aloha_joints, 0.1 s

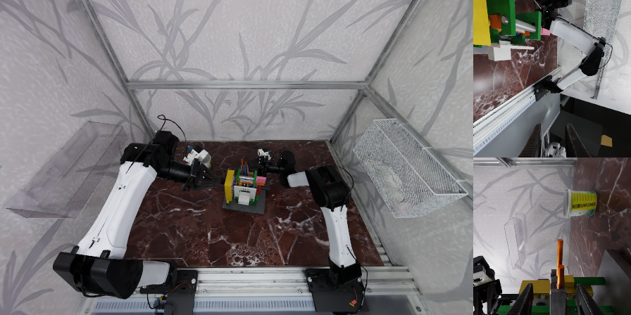R joints 16 138 76 61 -67 90, 463 -11 119, 13 99 0, 0 0 -100, 44. L joints -7 83 91 -85 60 -14, 236 127 330, -1 -87 -49, -1 -49 87, 23. Camera -51 61 800, 64 -1 -77, -1 -100 0
[-0.121, 1.450, 1.584, -1.483, 1.053, -0.251, 0.25, 0.287, 2.406, 1.334, 1.061, -1.166, 1.573, 0.47]

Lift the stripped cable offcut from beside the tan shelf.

[-0.121, 1.450, 1.584, -1.483, 1.053, -0.251, 0.24, 0.297, 2.429, 1.385, 1.003, -1.227, 1.558, 0.47]
